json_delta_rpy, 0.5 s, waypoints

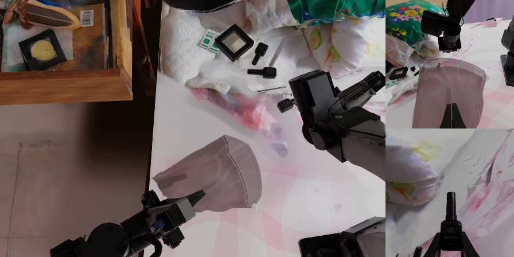R 300 -351 76, 45 -60 -66, -85 -52 -11, 24. L 139 -14 154, 39 -91 -14, -92 -37 -15, 3. Camera 67 7 815, 29 -4 -96, -15 -99 0

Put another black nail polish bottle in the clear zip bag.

{"right": {"position": {"x": -27.2, "y": 24.8, "z": 15.6}, "rotation": {"roll": -0.7, "pitch": 5.3, "yaw": 24.5}, "grip": 0.00}, "left": {"position": {"x": -0.8, "y": 0.0, "z": -2.9}, "rotation": {"roll": 0.5, "pitch": 0.6, "yaw": 0.0}, "grip": 0.00}}
